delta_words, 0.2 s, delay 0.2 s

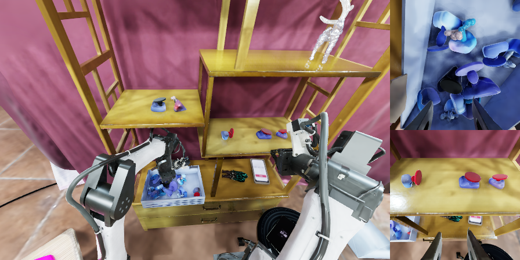R 273 344 326, -7 47 88, 100 -1 9, 29. L -115 640 425, -2 100 7, 43 7 -90, 46. Camera 724, 2 63 78, 100 -3 0

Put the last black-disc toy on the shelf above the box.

R tipaway 0 open 1 L left 8 down 42 away 6 ccw 1 tipleft 5 close 1
